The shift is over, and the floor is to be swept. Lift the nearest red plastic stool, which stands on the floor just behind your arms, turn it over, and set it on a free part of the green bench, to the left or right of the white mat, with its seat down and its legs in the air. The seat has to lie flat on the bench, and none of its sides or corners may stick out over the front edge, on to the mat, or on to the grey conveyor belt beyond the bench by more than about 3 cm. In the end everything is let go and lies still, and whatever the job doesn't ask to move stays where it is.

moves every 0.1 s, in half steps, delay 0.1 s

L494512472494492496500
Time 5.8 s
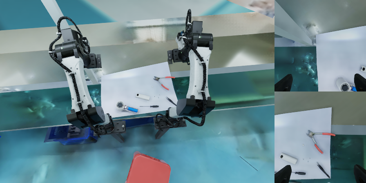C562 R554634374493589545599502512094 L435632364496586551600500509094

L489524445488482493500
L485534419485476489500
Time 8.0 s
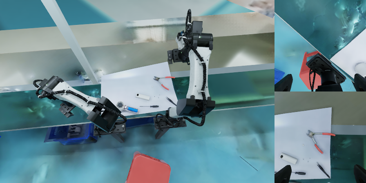C562 R554634374493589545599502512094 L414668313499600501560500580094

L474548432478478493500
L478546433478478493500
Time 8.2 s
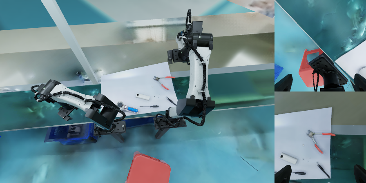C562 R554634374493589545599502512094 L411672308500600497554502584094

L480548431479478491500
L480546429479476491500
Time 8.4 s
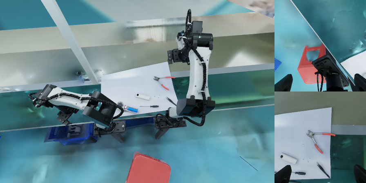C562 R554634374493589545599502512094 L409676303503600493547505588094

L482546429479478491500
L484548427477478491500
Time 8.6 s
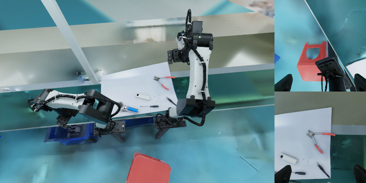C562 R554634374493589545599502512094 L407680298506599489540508591094

L489550423477476491500
L490548425477476489500
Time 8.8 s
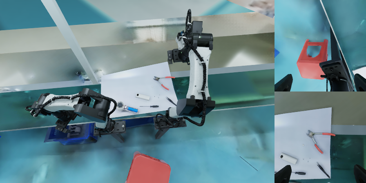C562 R554634374493589545599502512094 L406684293509598485533511594094

L497550422477474489500
L499550422477474489500
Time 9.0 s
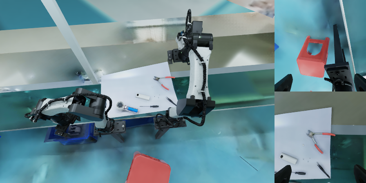C562 R554634374493589545599502512094 L404688288513597481527515595094

L505550422477474489500
L509552422477472487500
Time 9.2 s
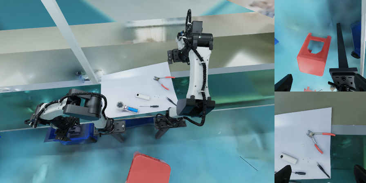C562 R554634374493589545599502512094 L404692282517596478520518596094

L513554423475472486500
L516552425475472486500
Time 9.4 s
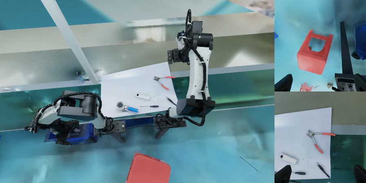C562 R554634374493589545599502512094 L404697277521595476514522597094

L524554425475472486500
L528554428475470486500
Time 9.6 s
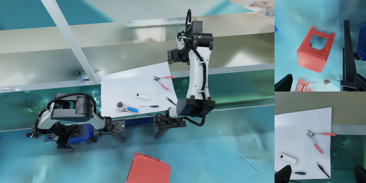C562 R554634374493589545599502512094 L404702272526593473507526596094

L532554428475470484500
L538556430475470484500
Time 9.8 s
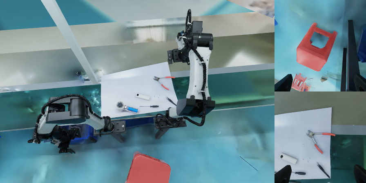C562 R554634374493589545599502512094 L406707266531591471500530595094

L542556432473470484500
L546554435475472482500
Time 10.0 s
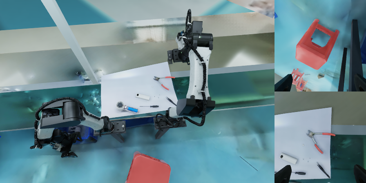C562 R554634374493589545599502512094 L408712262536588470493535594094

L550554437473472482500
L554554439473472482500
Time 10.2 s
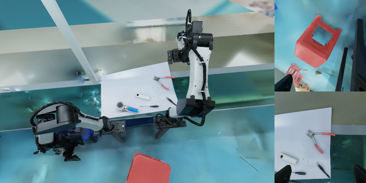C562 R554634374493589545599502512094 L410717257541586469487539591094

L558552441473472482500
L563552444473470484500
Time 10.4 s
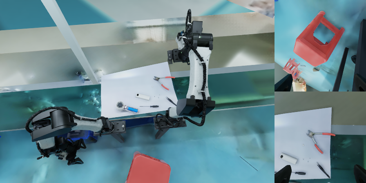C562 R554634374493589545599502512094 L413721254545584468483543589094

L565550444473470484500
L567548448473472484500
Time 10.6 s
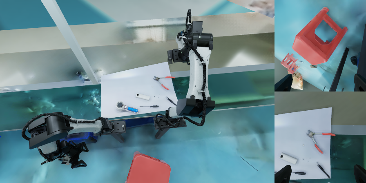C562 R554634374493589545599502512094 L417727249551580468476549584094

L569548450473472484500
L569546452473472484500
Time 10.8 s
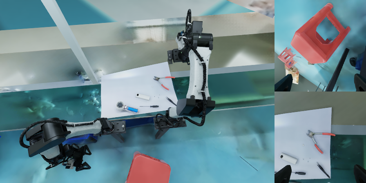C562 R554634374493589545599502512094 L422732245555577469470554579094

L567542454473472484500
L569542454473472486500
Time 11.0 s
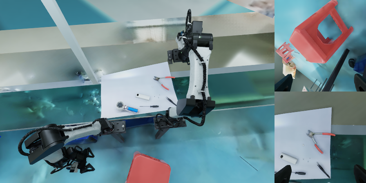C562 R554634374493589545599502512094 L425736243558575469466557575094

L565540450471472488500
L559536449471472488500
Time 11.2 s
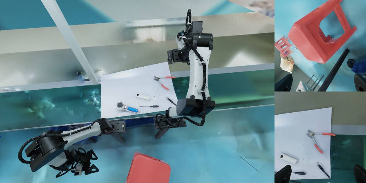C562 R554634374493589545599502512094 L432741240564572471461562568094

L561536452471472488500
L565538454471472486500
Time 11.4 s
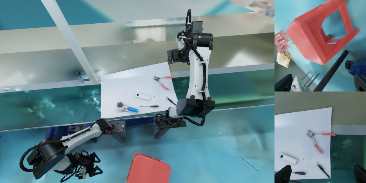C562 R554634374493589545599502512094 L436744237566570473457565562094

L566534462473474486500
L572534464473474484500
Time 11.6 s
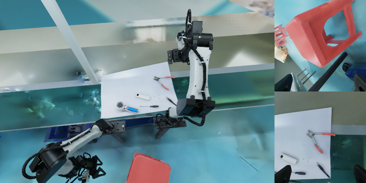C562 R554634374493589545599502512094 L441749233569567474452570552094

L574534466471474484500
L572534468473474484500
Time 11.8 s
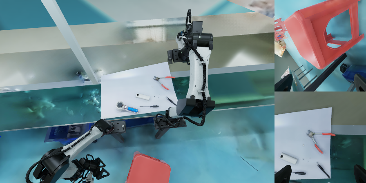C562 R554634374493589545599502512094 L446753231572565476449573545094

L576536472473476482500
L578536475473476480500
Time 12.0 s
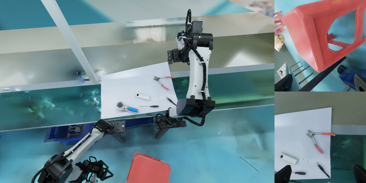C562 R554634374493589545599502512094 L451757229575563479447576536094

L576536476475478481500
L557522483481484483500
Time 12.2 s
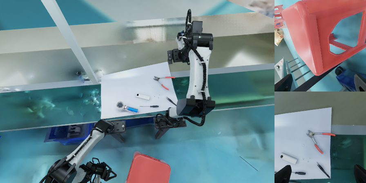C562 R554634374493589545599502512094 L457761227578560481446579528094

L549518487483490481500
L543516490487494479500
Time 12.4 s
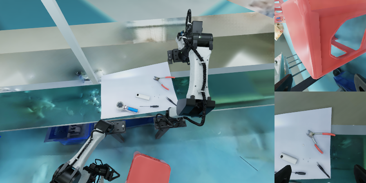C562 R554634374493589545599502512094 L461764226580558482446581521094

L542520494489494479500
L544516501491494479500
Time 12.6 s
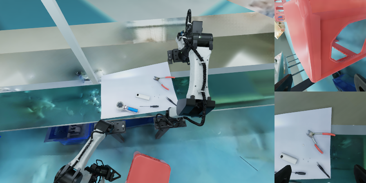C562 R554634374493589545599502512094 L463767225581555481447583518094

L538510500493494482500
L532506500493496482500
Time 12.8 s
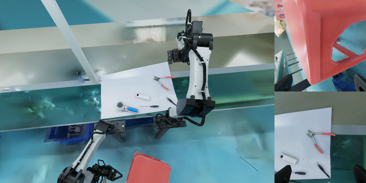C562 R554634374493589545599502512094 L465769225582554482448584516094

L528504500495496484500
L530502504495498484500
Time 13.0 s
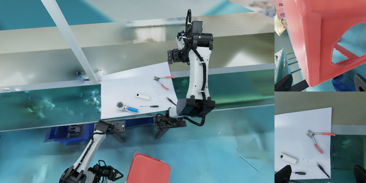C562 R554634374493589545599502512094 L466770224583552482449585513094

L530502506497498484500
L530502506499498482500
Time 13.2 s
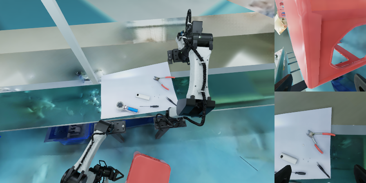C562 R554634374493589545599502512094 L467771224584551482450586511094

L526500506501498484500
L520496505501500484500
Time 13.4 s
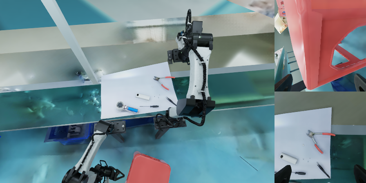C562 R554634374493589545599502512094 L468772224585550482451587509094

L518492507503500486500
L516492509503500486500
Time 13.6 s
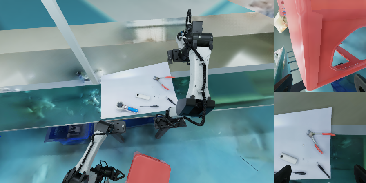C562 R554634374493589545599502512094 L469773224585550482451587509094

L516492509503500486500
L515492511503500486500
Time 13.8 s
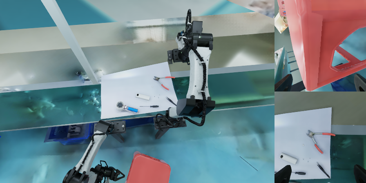C562 R554634374493589545599502512094 L469773223585549482451587508094

L517492511505500486500
L517492513505500486500
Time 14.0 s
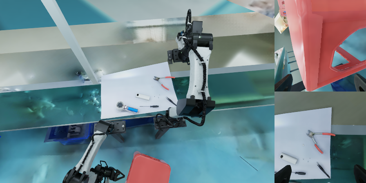C562 R554634374493589545599502512094 L469773223585549482451587508094

L517492513505500486500
L517492513505500486500
L517492513505500486500
L515492513505500486500
L513492513505500488500
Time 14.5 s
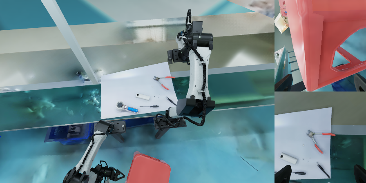C562 R554634374493589545599502512094 L469773223586548482453588508094

L511492511504500492500
L508492508504500494500
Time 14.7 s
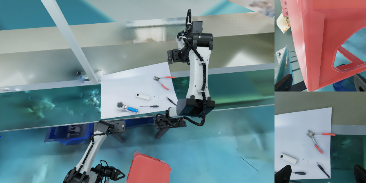C562 R554634374493589545599502512094 L470773224587546482454589508094

L508494508504500494500
L508494508504500494500
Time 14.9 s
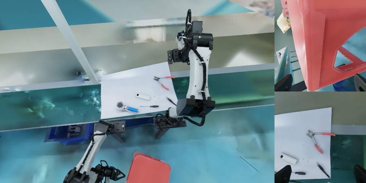C562 R554634374493589545599502512094 L470772224587546482455589508094

L508494508504500494500
L506494508504500496500
L506494508504500496500
L506494508504500496500
L506494508504500496500
L506494508504500496500
L506494508504500496500
L506496506
L504496504
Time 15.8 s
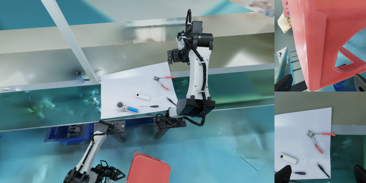C562 R554634374493589545599502512094 L470772224587545482455589508094

L502498504
L502498504
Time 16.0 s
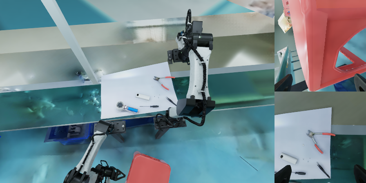C562 R554634374493589545599502512094 L470772224587545482456589508094

hold
hold
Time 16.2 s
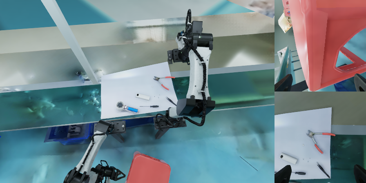C562 R554634374493589545599502512094 L471772224587545482456589508094

L514506503500500494500
L526512504501502490500
L536520504499502486500
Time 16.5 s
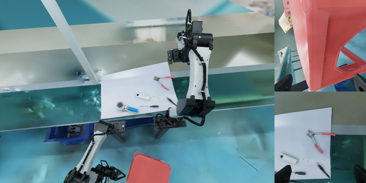C562 R554634374493589545599502512094 L472772224588544482457590508094

L538524502497504484500
L535524492495506484500
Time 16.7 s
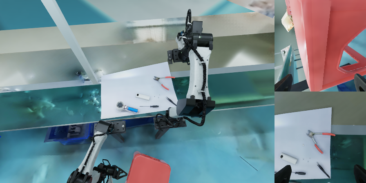C562 R554634374493589545599502512094 L475774227590541484460591509094

L533522480491508485500
L524518471489506485500
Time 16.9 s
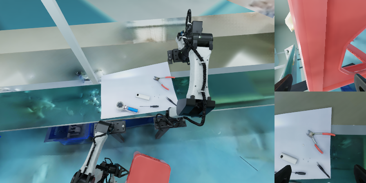C562 R554634374493589545599502512094 L479776229591537484464593511094

L518514469487506485500
L512510467487506483500
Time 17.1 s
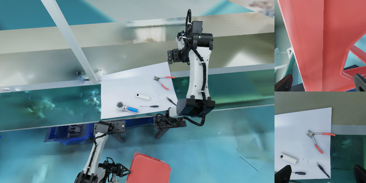C562 R554634374493589545599502512094 L481778228593533483468594510094

L512510471487504483500
L522506473489502481500
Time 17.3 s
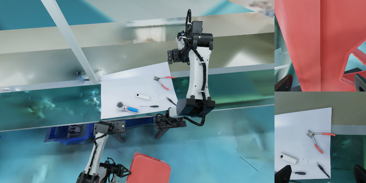C562 R554634374493589545599502512094 L482779227594529481472596509094

L532500474489502479500
L537496476487502477500
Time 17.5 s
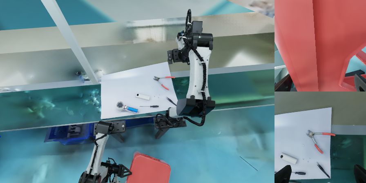C562 R554634374493589545599502512094 L484780227595525481476597509094

L534492472487502479500
L524492467487504485500
